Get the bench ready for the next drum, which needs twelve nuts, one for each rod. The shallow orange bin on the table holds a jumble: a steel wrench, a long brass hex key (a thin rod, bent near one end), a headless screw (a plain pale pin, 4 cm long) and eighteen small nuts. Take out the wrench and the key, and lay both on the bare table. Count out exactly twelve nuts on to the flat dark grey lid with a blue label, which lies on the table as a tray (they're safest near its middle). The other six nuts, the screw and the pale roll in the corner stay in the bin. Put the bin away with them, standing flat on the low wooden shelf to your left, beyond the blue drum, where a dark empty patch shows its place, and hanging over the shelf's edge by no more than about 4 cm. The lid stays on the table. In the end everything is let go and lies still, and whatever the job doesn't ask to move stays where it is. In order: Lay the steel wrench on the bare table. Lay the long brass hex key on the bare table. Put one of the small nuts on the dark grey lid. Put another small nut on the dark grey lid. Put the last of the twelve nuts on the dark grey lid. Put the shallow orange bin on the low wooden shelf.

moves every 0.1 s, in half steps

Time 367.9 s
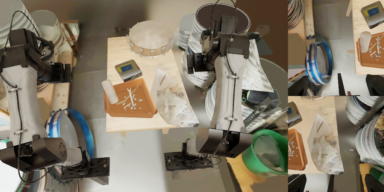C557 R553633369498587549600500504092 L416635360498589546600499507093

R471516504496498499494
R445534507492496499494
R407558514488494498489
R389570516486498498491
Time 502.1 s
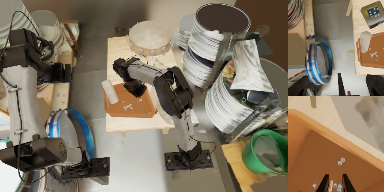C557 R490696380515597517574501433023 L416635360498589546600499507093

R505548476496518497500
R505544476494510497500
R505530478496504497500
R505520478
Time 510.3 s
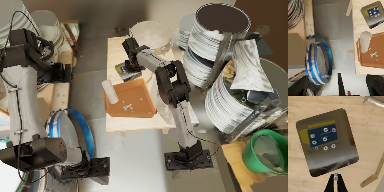C557 R482692421484588544597505525007 L416635360498589546600499507093

R478536588519426494493
R480524564516444498493
R483510550514458500493
R489488539514470502493
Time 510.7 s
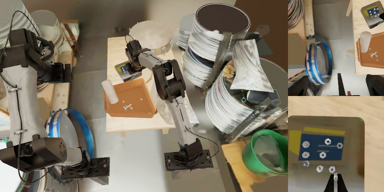C557 R480702428475588541587501549007 L416635360498589546600499507093

R491476539514478504493
R496478530510486503493
R499476524510492503493
R501476520508494503517
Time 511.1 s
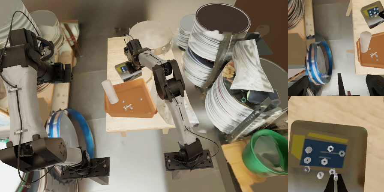C557 R478702430472586542584501554009 L416635360498589546600499507093

R504476519508496503517
R504476517506496503513
R504476517506496503500
R504476517506498503500
R504476517506498503500
R506476519506498503500
R504476519506498503500
R504476519506498503500
R504476519506498503500
R504474519506498503500
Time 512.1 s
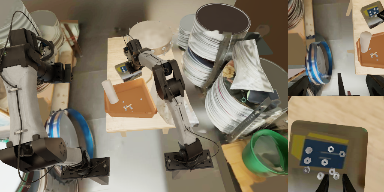C557 R478702431472586542584500555023 L416635360498589546600499507093

R504476517505498505500
R504476515506498503500
R504478513506498503500
R504478513506498503500
R504478513
R504478513
R502478512
R502478512
R504478513
R502478512
R502478512
R502478512
R502478512
R502478512506498503500
R504478513
R502478512
R505446507504504503500
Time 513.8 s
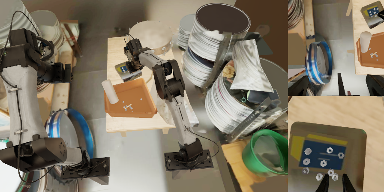C557 R479702431472586542583501555023 L416635360498589546600499507093

R506412499504510503500
R507360491506520503500
R507310491511528506500
R511280465517542508500
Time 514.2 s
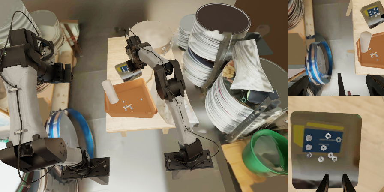C557 R482695425479591535588502548023 L416635360498589546600499507093

R510268441523552509500
R521314400519562507500
R535378369511570506500
R552440349502576502500
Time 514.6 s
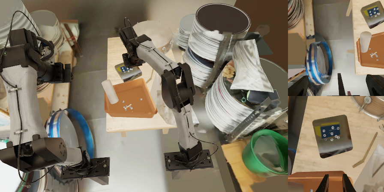C557 R483671408488589544597501524023 L416635360498589546600499507093

R558468346498578500500
R557490356502584500500
R554504366508588503500
R544550407510576503500
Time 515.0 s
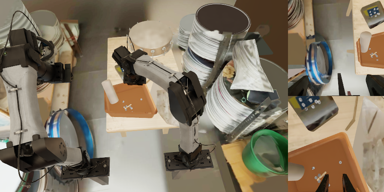C557 R489676383507592539599497489023 L416635360498589546600499507093

R535590446512562504500
R528604484512546504500
R523602495508536501500
R516580502504524497500
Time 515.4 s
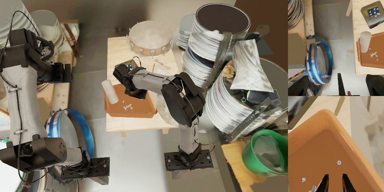C557 R491694379513591539594500467023 L416635360498589546600499507093

R516562500503518494500
R514534502504512497500
R512518502506510497500
R512506502504506497500
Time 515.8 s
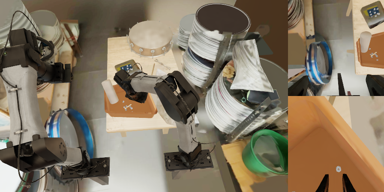C557 R492702379515591537593500462023 L416635360498589546600499507093

R512500502504506497500
R510498501504504497500
R510496501504504497500
R510496501504502497500
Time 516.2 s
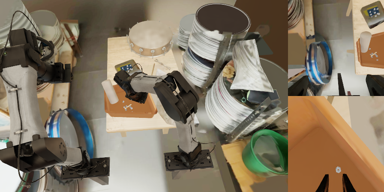C557 R492702379516591537592500461023 L416635360498589546600499507093

R510494501504502497500
R510494501504502497500
R510494501504502497500
R510494501504502497500
R510494501504502497500
R510494501504502497500
R506494501
R504492503
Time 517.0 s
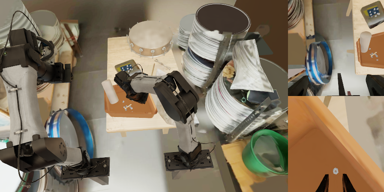C557 R493702379518591538592498461023 L416635360498589546600499507093

R502492502
R500492502
R500492502
R500492502
R500492502
R500492500
R500494500
R500494500
R498492502
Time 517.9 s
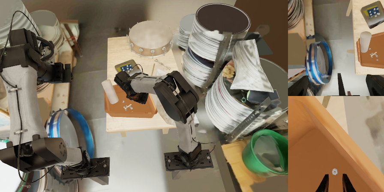C557 R493703379518591538592498460023 L416635360498589546600499507093

R498492502
R498492502
R498492502
R498504502
R498518502
R500526498
R503530496
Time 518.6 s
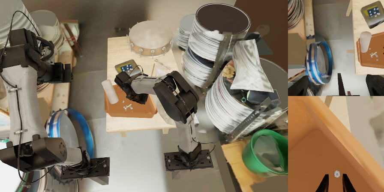C557 R493704380517590540592501460023 L416635360498589546600499507093

R503526496
R505520495
R503516494
R503512496
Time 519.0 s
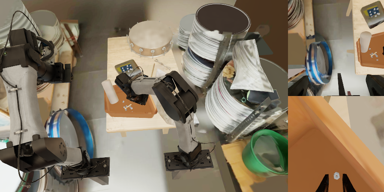C557 R493706380517590540592500460023 L416635360498589546600499507093

R502512498
R503512496
R503512496
R503512496
R503512496
R502512498
R502510498
R500508498
hold
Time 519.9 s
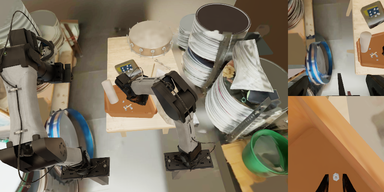C557 R493706379518590539592499460023 L416635360498589546600499507093

hold
hold
hold
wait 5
R500502498498500500476
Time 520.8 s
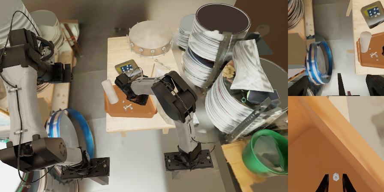C557 R493706380518590540592500460015 L416635360498589546600499507093

R500502498498500500476
R502502498498500500493
R502502498498500500494
R503502496498500500494
R502474500498494500494
R499444504498488500494
R492396517500478500494
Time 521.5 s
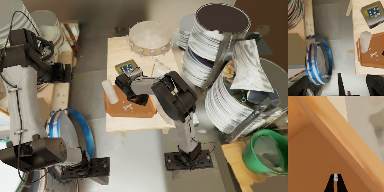C557 R494706378521591536593494463007 L416635360498589546600499507093

R477348533505470507493
R454326571512456516493
R448328592514444518493
R446374606509428511494
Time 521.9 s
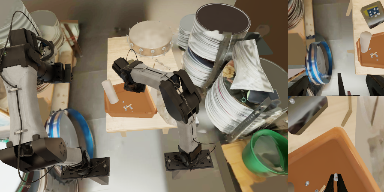C557 R489686388510591541598498481007 L416635360498589546600499507093

R444412608505414507493
R439464611502404502494
R437500611500398500493
R436528607500408500493
